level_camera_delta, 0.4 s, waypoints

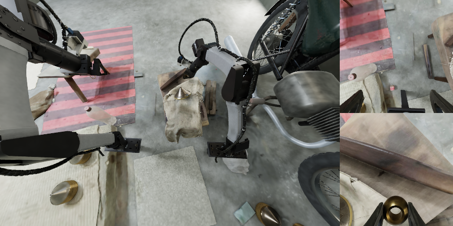R 100 528 523, -43 89 19, 45 3 89, 35. L -338 301 329, 0 88 47, 100 1 -3, 93. Camera 884, -2 92 40, 100 3 0

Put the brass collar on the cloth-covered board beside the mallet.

R494493501502498502465 L500500500
